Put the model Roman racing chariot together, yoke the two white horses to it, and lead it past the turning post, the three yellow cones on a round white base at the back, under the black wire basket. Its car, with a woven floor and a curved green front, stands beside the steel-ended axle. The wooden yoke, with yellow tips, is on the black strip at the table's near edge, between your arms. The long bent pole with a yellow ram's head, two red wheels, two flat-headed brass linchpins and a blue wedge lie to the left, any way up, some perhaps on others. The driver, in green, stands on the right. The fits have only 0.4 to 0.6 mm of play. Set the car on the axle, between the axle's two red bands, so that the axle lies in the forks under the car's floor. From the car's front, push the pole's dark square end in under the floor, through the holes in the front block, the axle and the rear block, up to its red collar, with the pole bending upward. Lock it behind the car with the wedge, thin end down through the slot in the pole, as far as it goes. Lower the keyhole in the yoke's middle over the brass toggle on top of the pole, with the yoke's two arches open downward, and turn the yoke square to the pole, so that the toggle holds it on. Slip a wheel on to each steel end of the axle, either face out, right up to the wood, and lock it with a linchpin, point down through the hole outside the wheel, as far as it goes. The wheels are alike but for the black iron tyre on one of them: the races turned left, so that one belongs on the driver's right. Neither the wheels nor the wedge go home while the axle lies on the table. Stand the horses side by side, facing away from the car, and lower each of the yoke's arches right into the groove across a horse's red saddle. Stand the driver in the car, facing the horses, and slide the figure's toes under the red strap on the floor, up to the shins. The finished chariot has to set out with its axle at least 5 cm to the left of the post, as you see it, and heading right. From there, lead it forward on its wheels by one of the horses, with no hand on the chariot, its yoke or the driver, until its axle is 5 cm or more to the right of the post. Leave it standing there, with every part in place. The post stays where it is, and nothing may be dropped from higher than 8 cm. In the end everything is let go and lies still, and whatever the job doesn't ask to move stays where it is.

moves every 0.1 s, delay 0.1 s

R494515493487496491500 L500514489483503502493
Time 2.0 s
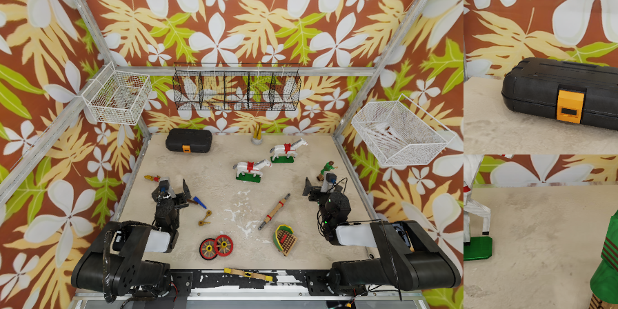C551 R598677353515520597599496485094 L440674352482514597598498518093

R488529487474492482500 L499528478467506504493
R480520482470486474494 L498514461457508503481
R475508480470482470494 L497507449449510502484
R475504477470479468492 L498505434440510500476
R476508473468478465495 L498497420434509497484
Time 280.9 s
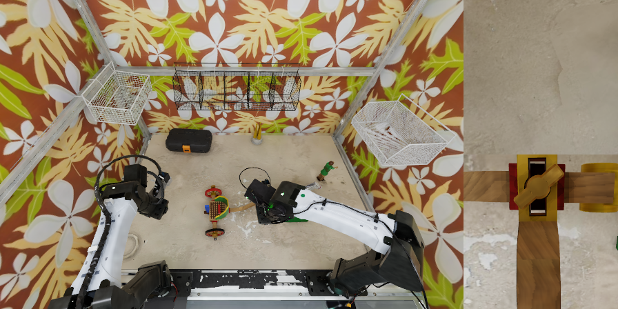C551 R536677313503598521599495509013 L437671320509597524593500463032

R489494507505498501490
R489495506505498502490
R491496506504499503490
R492496505503499503490
R493497505503500503490
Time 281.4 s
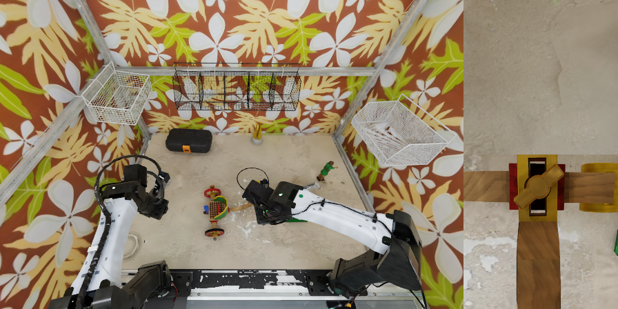C551 R536676314505597523599493510013 L437671320509597524593500463032

R494497504502500503490
R495498503
R496498502
R497499502
R498499501
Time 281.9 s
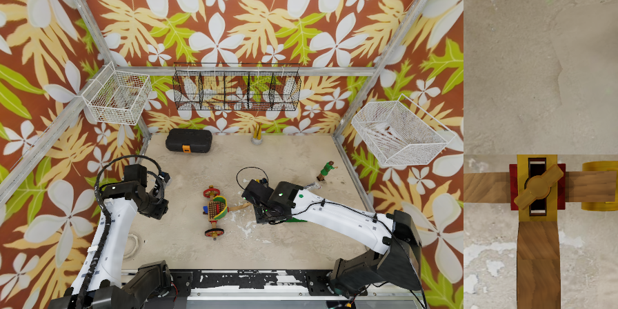C551 R534676315503597525599494510013 L437671320509597524593500463032

hold
hold
hold
R509490497499501491490
R518481494498502482490
R525479497499504482490
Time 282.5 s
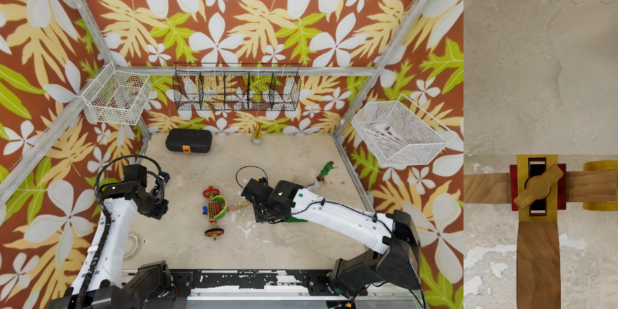C551 R533674315504597525599493510013 L437671320509597524593500463032

R535484497500506485490
R545493497500507489490
R547496498500507493490
R550497499501506496490
R550497498501505497490
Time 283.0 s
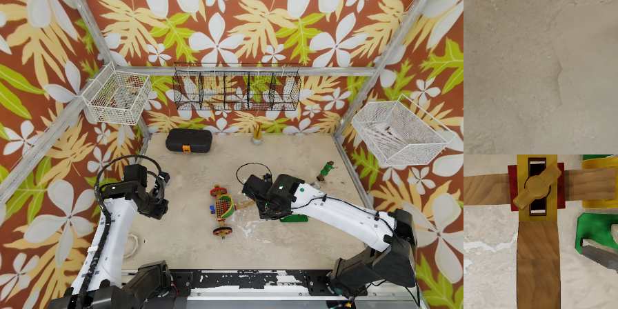C551 R541669316515596524599484505013 L437671320509597524593500463032

R548499497501503497490
R545500498500502497490
R543501498500500497490
R540501497500499497490
R537502497
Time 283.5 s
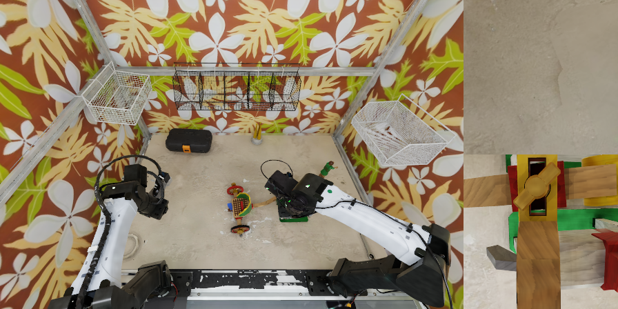C551 R558669316517596524599483499013 L437671320509597524593500463032

R535502497499499499490
R527505498499499501490
R518508497499499504490
R507511496499498506490
R501513496499498508490
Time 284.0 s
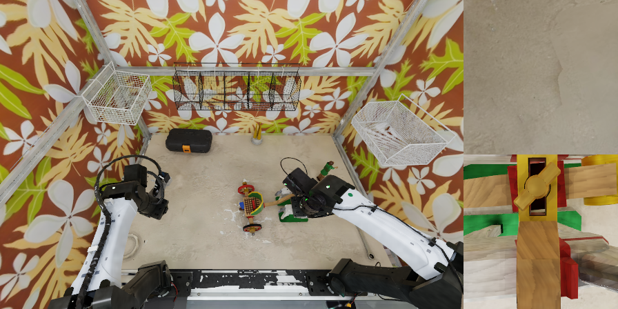C551 R569669316517595525599483498013 L437671320509597524593500463032

R502513495498499507490
R504512493498500505490
R503508494498500504490
R502506494498500503490
R501504495
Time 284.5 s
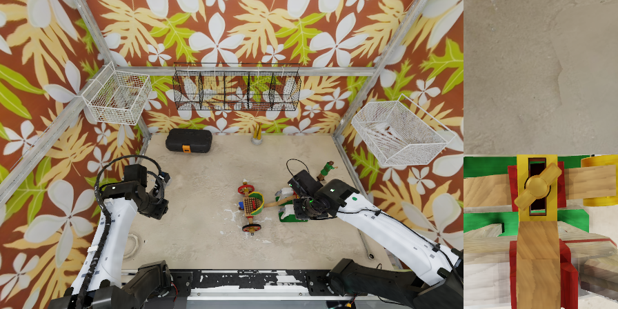C551 R570672315512596524599488497013 L437671320509597524593500463032

R501504495
R502504494
R502504494
R502503495
R500502497
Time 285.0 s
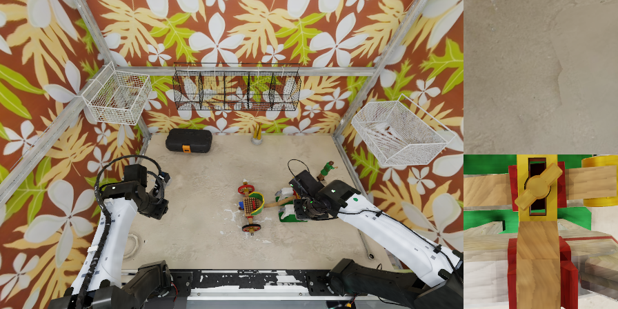C551 R570673315510597524599490497013 L437671320509597524593500463032

R500501498
hold
hold
hold
hold
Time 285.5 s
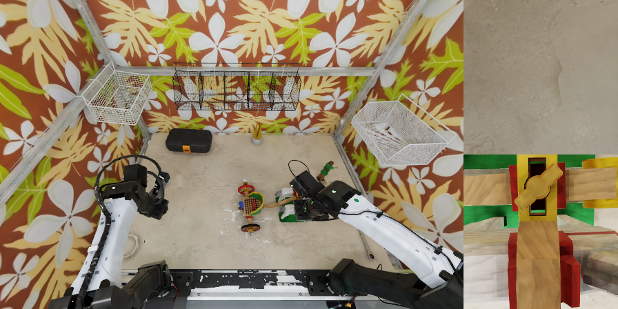C551 R570673314510597523600491498013 L437671320509597524593500463032

R502501499500499500490
R502501499500497500490
R502501499
hold
R498502502501499502490
R497505503501499505490
R496506502501500505490
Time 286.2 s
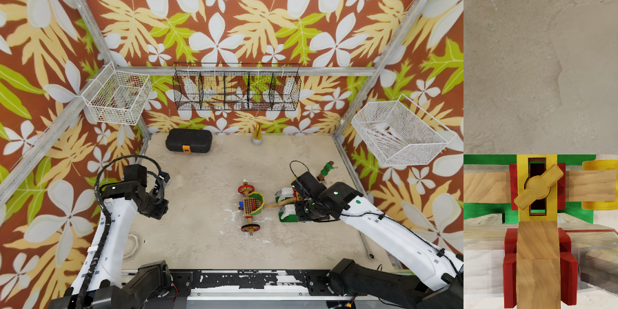C551 R570674313508597523600491500013 L437671320509597524593500463032

R495505502500499505490
R497503502500499504490
R500503502500499504490
R498505502500499505490
R496507502501499506490
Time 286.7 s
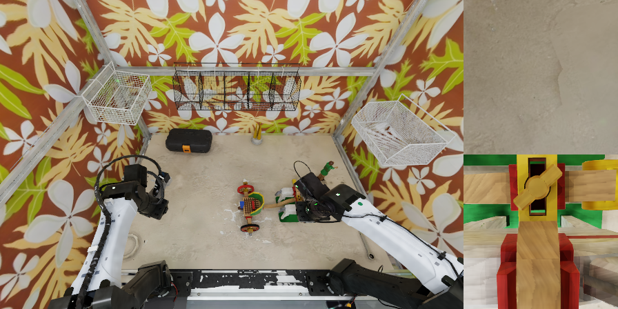C551 R570676314504597523600496500013 L437671320509597524593500463032

R496506502500499505490
R498506500499500503490
R499506499
R500506498
R500506499
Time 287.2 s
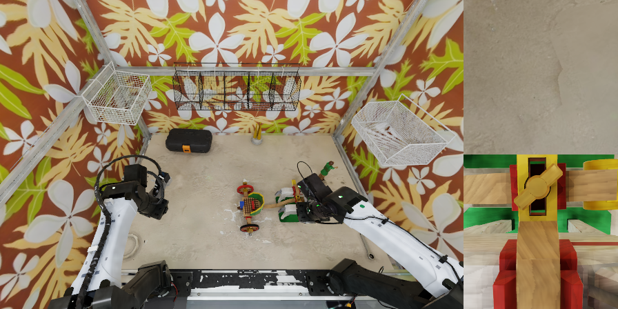C551 R570677314500597525600500500013 L437671320509597524593500463032

R500505499
R500505499
R500505499
R500505499
R500505499
R500504498
R500504498
R500504498
R500504498
R500504498
R500504498
R500504498
R500504498498500500518
R500504498498500500518
R500504499498500500515
R499496502
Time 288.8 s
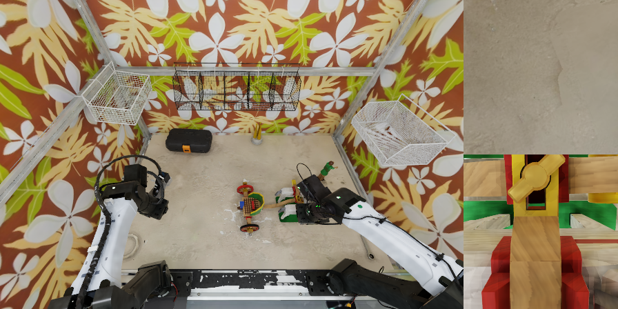C551 R570680313499598521600501500029 L437671320509597524593500463032

R499493503503500501500
R499493503503500501500
R502482498501500499500
R505472492500500498500
R507462492500496496500
R509460492499492494500
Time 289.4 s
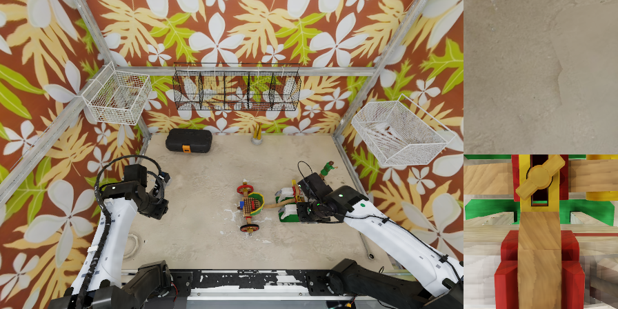C551 R570675313498597522600502500030 L437671320509597524593500463032

R512461504498480488500
R515462517497470484500
R519467532495463480507
R522472541493458477507
R524478544492455477508
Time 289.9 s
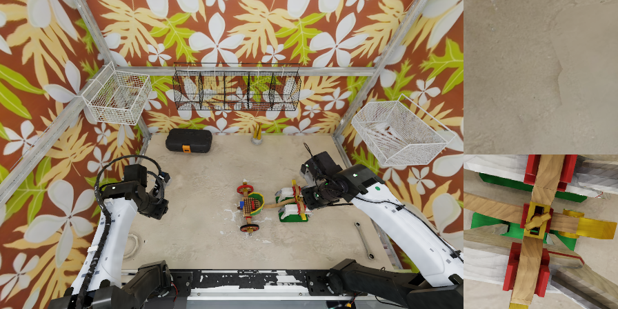C551 R573658322502597524596491526034 L437671320509597524593500463032

R526482544490454478500
R530490542488454479506
R532494541487454479500
R535502540485453480506
R537507539484453481500
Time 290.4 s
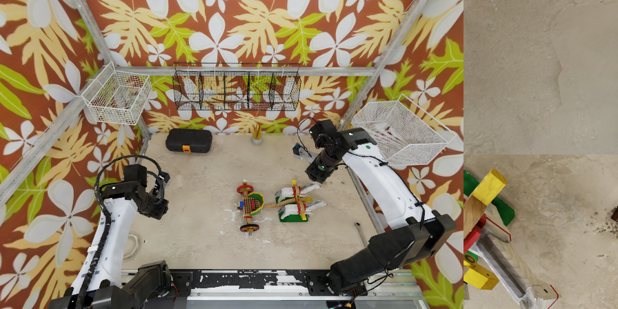C551 R583651344513597521567476570044 L437671320509597524593500463032

R541514537483453483506
R544519536482453484505
R547526534481453485507
R548531534480453486500
R546536528481459489505
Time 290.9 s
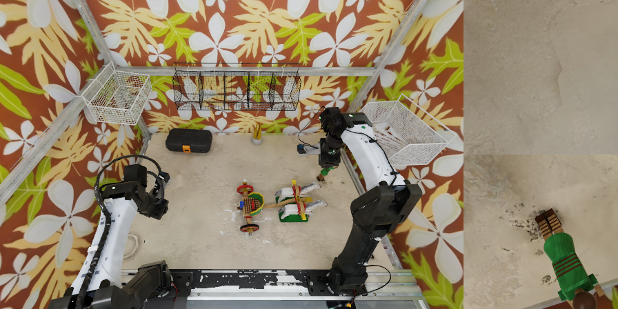C551 R601657362521597514518482597054 L437671320509597524593500463032

R543538524482465491500
R530530513487478494500
R518521507491488496500
R507511502495494498500
R503507500496497498500
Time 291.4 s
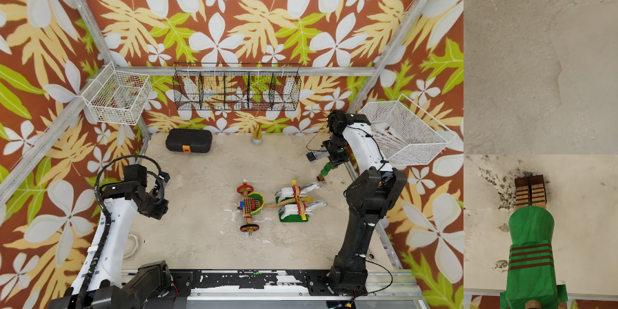C551 R615667370525597507488496599058 L437671320509597524593500463032

R501507499496498499500
R501507498496499499500
R500508498496499499500
R500508498496500499500
R500507497496500499500
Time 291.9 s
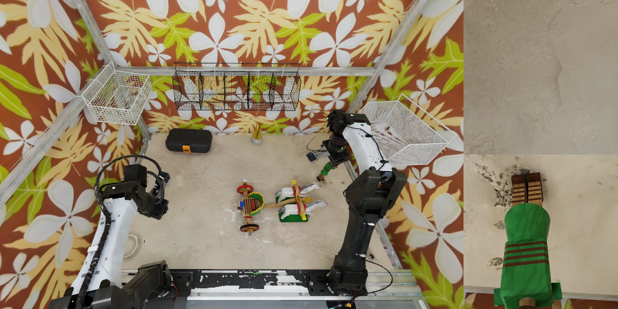C551 R616668370525596507486496599058 L437671320509597524593500463032

R500505497497500499500
R500501496
R500499496
R500500497
hold
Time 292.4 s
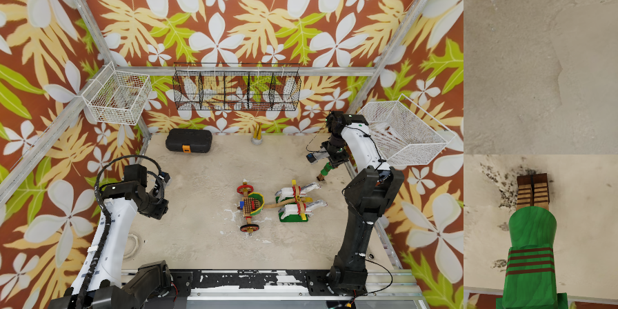C551 R616669370526596505486499599058 L437671320509597524593500463032

hold
hold
R502507504502494500500
R504515509504487500500
R504517508504488500500
R504508509507492501500
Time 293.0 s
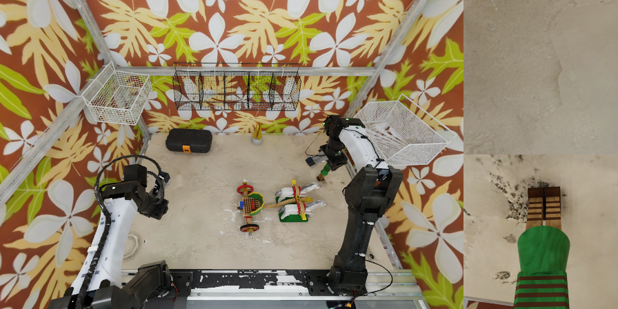C551 R616676369526597501480504598058 L437671320509597524593500463032

R504497508508497501500
R503493503506500501500
R501491503506500501500
R500490502505500501500
R500489502505500501500
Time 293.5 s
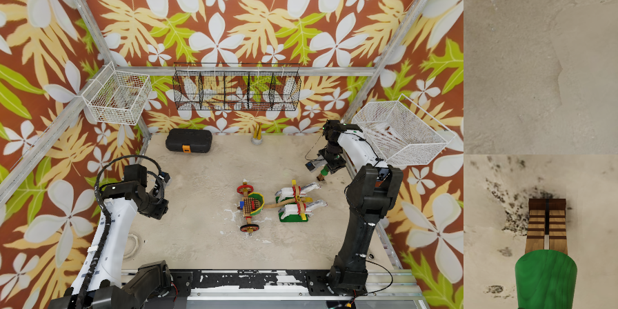C551 R617680369526597502476504597058 L437671320509597524593500463032

R500488503505500501500
R500488503505500501500
R500488503505500501500
R500489503505500501460
R500493502503500501460
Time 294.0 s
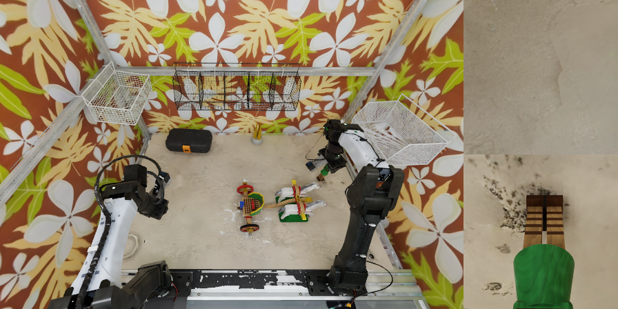C551 R617678369526596505476502597049 L437671320509597524593500463032

R500498501501500501461
R499502501500500501466
R500502500500500500466
R500501500500500500466
hold
